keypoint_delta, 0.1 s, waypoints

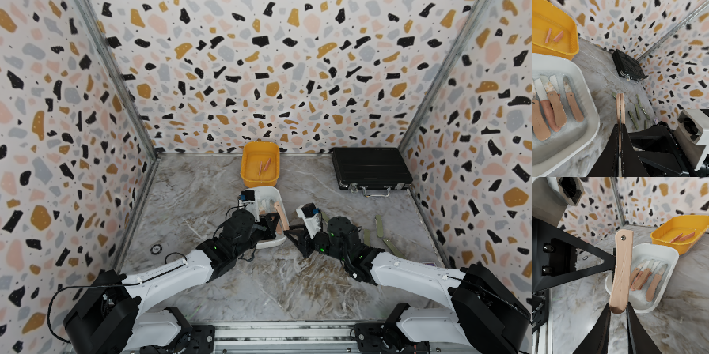R 81 713 387, -78 36 51, 61 29 74, 21. L 37 674 415, 63 34 70, 67 -68 -28, 5. Camera 871, 1 76 65, 100 -1 0

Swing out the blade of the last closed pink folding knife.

R501500501511506513485494483 L500499500497504501503497499
